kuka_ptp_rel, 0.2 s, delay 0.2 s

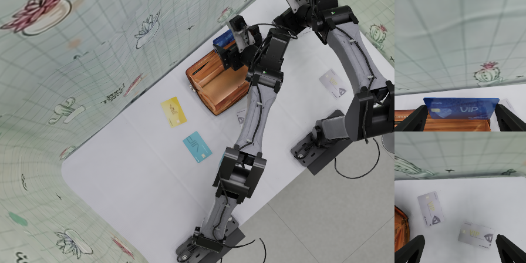R joints -27 87 65 -40 -12 -22, 343 -363 129, 50 -2 -87, -4 -100 0, 92. L joints -59 130 110 -32 -45 -36, 396 -186 135, 83 -1 -55, -7 -99 -10, 85. Camera 173 115 1280, 7 -5 -100, -65 -76 0

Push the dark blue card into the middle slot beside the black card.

R: GRIP(92.0)
L: PTP_REL {A1 -0.04, A2 0.51, A3 0.79, A4 -0.72, A5 -0.37, A6 -0.20}
L: GRIP(79.3)
